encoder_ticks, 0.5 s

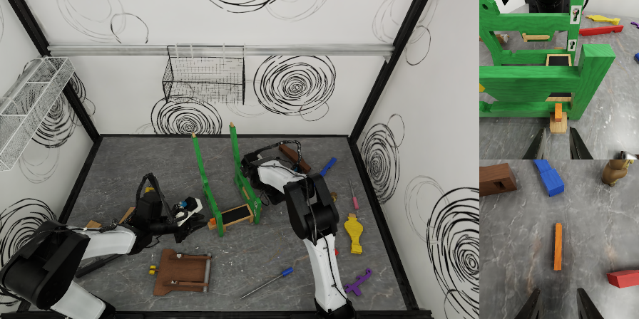R joints 23 129 94 -56 38 89, 426 -229 37, 24 -57 -78, -91 -41 1, 34. L joints -25 91 30 25 37 24, 290 60 86, 33 -83 -45, -93 -37 0, 25. Camera -125 -53 897, 64 -1 -77, -1 -100 1
2313,3518,3123,1411,2485,3061,34,1762,3089,2391,2338,2474,2321,25

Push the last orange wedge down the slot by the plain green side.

2304,3516,3127,1412,2514,3068,34,1762,3089,2391,2338,2474,2321,26
